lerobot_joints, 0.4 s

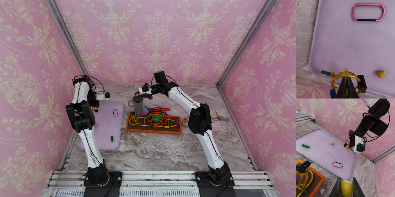R joints 32 140 132 -29 -63 -65, 431 129 231, -15 95 -28, 83 27 48, 19. L joints 17 134 124 -78 5 87, 446 428 95, 4 -6 -100, -94 -34 -2, 4. Camera -120 58 882, 63 0 -78, 0 -100 0
{"right_j1.pos": 32.1, "right_j2.pos": 140.2, "right_j3.pos": 131.9, "right_j4.pos": -28.8, "right_j5.pos": -63.1, "right_j6.pos": -64.9, "right_grip.pos": 20, "left_j1.pos": 17.5, "left_j2.pos": 134.5, "left_j3.pos": 124.4, "left_j4.pos": -78.4, "left_j5.pos": 4.6, "left_j6.pos": 87.2, "left_grip.pos": 4}

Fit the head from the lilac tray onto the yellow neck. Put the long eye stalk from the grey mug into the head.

{"right_j1.pos": 32.9, "right_j2.pos": 134.5, "right_j3.pos": 129.3, "right_j4.pos": -25.8, "right_j5.pos": -60.4, "right_j6.pos": -60.4, "right_grip.pos": 0, "left_j1.pos": 17.6, "left_j2.pos": 134.9, "left_j3.pos": 124.5, "left_j4.pos": -78.4, "left_j5.pos": 4.5, "left_j6.pos": 87.2, "left_grip.pos": 0}
